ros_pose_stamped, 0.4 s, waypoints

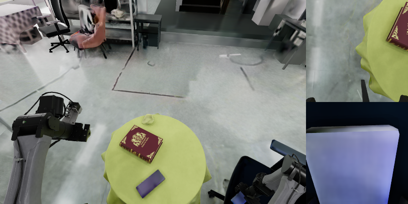R 209 -527 -232, -1 1 -100, -84 -54 1, 88. L 272 401 314, 46 2 -89, 1 -100 -2, 92. Camera -46 67 850, 71 3 -71, 7 -100 2
right_pose: {position: {x: 0.2091, y: -0.5271, z: -0.2321}, orientation: {x: 0.878, y: -0.479, z: -0.007, w: 0.000}}
right_gripper: {position: 0.0875}
left_pose: {position: {x: 0.2719, y: 0.4005, z: 0.3140}, orientation: {x: -0.971, y: -0.003, z: -0.239, w: 0.010}}
left_gripper: {position: 0.0920}

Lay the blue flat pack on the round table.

right_pose: {position: {x: 0.2116, y: -0.5281, z: -0.2332}, orientation: {x: 0.882, y: -0.472, z: -0.005, w: -0.003}}
right_gripper: {position: 0.0396}
left_pose: {position: {x: 0.2718, y: 0.4004, z: 0.3142}, orientation: {x: -0.971, y: -0.003, z: -0.239, w: 0.010}}
